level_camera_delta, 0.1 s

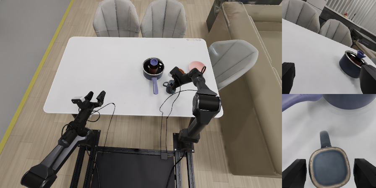R 207 853 540, -40 87 29, 67 6 74, 57. L -261 753 413, 32 10 94, 86 -45 -25, 80. Camera 955, -1 88 48, 100 1 0

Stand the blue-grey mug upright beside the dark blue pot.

R517485514502525494459 L513476509501504487500
